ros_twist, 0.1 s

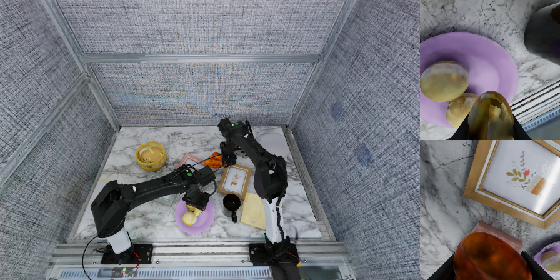R 396 -122 123, 6 12 -99, -100 -6 -6, 72. L 169 1 93, -8 -19 -98, -43 -88 20, 33. Camera -129 -41 896, 65 0 -76, -1 -100 0

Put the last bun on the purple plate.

right_twist: {linear: {x: 0.000, y: 0.000, z: 0.000}, angular: {x: 0.00, y: 0.00, z: 0.00}}
right_gripper: {position: 0.040}
left_twist: {linear: {x: -0.017, y: -0.004, z: -0.130}, angular: {x: 0.03, y: 0.03, z: -0.07}}
left_gripper: {position: 0.020}
